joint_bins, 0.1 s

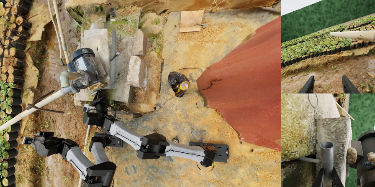R joints 72 152 137 -17 44 -62, 319 293 123, 85 37 -38, 38 7 92, 15. L joints 71 42 22 20 -17 17, 53 622 262, 2 100 0, 95 -2 -30, 49. Camera 303 -201 883, 1 30 -95, 0 -95 -30

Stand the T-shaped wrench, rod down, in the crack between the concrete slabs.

128 128 128 129 129 128 98 128 128 128 128 128 128 136
